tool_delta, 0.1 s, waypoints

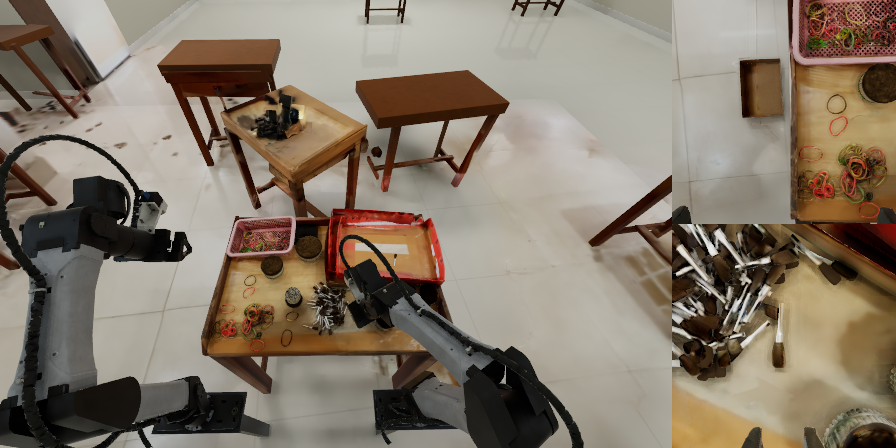R 69 744 307, -18 94 29, 87 2 48, 22. L -392 512 357, 0 88 47, 100 -1 1, 93. Camera 816, 0 76 65, 100 0 0

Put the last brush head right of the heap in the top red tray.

R512500508497512504501 L500500500
